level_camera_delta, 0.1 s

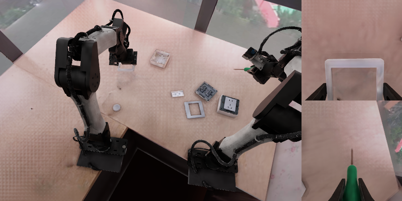R 446 590 447, -13 78 61, 65 -39 65, 21. L -126 659 538, 10 97 24, 99 -9 -6, 86. Camera 733, 0 90 45, 100 0 0

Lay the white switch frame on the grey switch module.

R506499520513504507479 L528485486504502501484
